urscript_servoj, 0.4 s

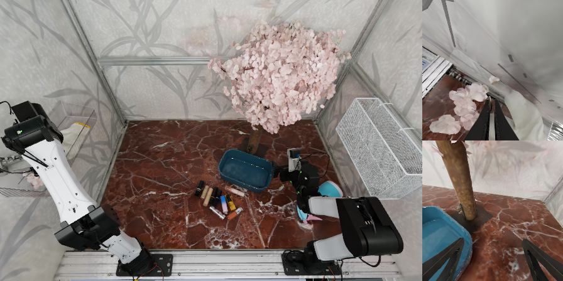R joints 3 85 20 46 -5 -5, 385 -270 108, 94 13 -31, 15 -99 5, 95. L joints 39 94 124 -91 -30 -83, 206 572 357, 3 64 -77, 77 47 42, 9. Camera -122 52 880, 63 1 -77, 0 -100 -1
servoj([0.0530, 1.4778, 0.3566, 0.8064, -0.0787, -0.0845]) # right
rq_move(1) # right
servoj([0.6733, 1.6448, 2.1598, -1.5945, -0.5161, -1.4473]) # left
rq_move(230) # left

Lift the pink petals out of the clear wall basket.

rq_move(255) # left
